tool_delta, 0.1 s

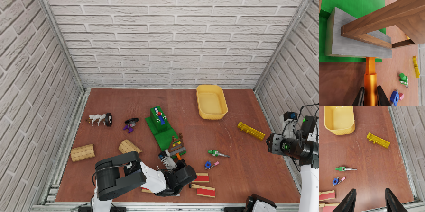R 437 621 335, 11 79 60, 98 -1 -17, 46. L 113 871 354, 31 59 74, 64 -71 30, 17. Camera 901, 0 77 63, 100 0 0

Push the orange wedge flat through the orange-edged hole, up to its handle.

R500500500500500500499 L511500507500501501494
